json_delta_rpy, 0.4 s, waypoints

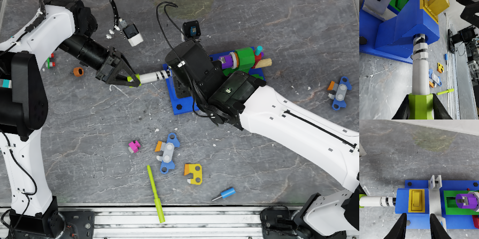R 345 -28 174, 69 15 -70, 22 -98 0, 32. L 347 110 106, -34 -80 -50, -69 -15 71, 28. Camera 3 6 815, 32 -1 -95, -1 -100 1

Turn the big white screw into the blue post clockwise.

{"right": {"position": {"x": 0.0, "y": -0.2, "z": 0.0}}, "left": {"position": {"x": 1.9, "y": -6.4, "z": -0.1}, "rotation": {"roll": 0.0, "pitch": -0.1, "yaw": 0.1}, "grip": 0.26}}
